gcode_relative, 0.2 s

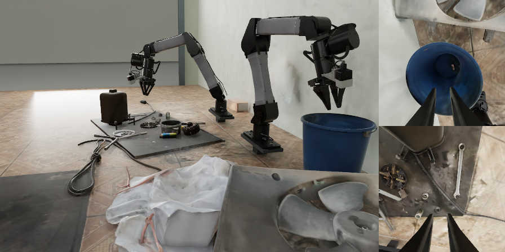R 399 -412 144, 16 5 -99, 32 -95 0, 28. L -105 502 233, -14 31 -94, 96 -18 -20, 28. Camera 506 1255 410, -20 -94 -27, -98 21 0

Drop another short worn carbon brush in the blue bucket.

T1 G91 G1 X0.0 Y0.0 Z0.0 A0.0 B0.0 C0.0 S28.7
T2 G91 G1 X-0.5 Y1.2 Z-1.2 A-0.3 B0.0 C-0.4 S29.0
